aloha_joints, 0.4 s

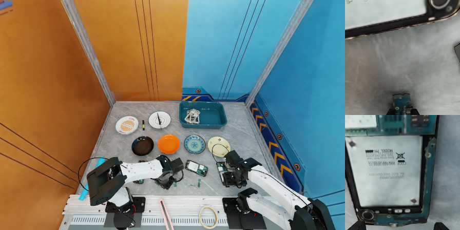R joints 21 56 27 -61 0 19, 104 -263 24, -1 -1 -100, 5 -100 0, 59. L joints -62 87 44 -49 1 -27, 103 110 14, -1 2 -100, -58 -82 -1, 14. Camera -125 64 874, 65 0 -76, 1 -100 0
[-1.081, 1.510, 0.774, -0.858, 0.014, -0.463, 0.15, 0.373, 0.977, 0.465, -1.072, -0.005, 0.323, 0.64]

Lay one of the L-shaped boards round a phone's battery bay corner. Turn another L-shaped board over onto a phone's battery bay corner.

[-1.028, 1.292, 0.839, -0.946, 0.053, -0.348, 0.08, 0.326, 1.003, 0.622, -1.068, -0.171, 0.403, 0.66]
